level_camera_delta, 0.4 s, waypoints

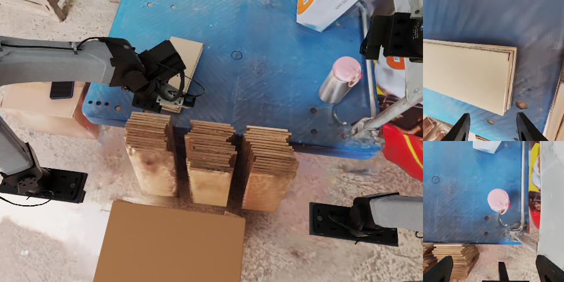R 332 403 342, 6 89 45, 99 -1 -11, 92. L -149 648 393, 1 93 36, -25 35 -90, 52. Camera 717, 0 93 37, 100 0 0

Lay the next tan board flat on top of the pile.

R500500500500500500500 L484410478500502492499
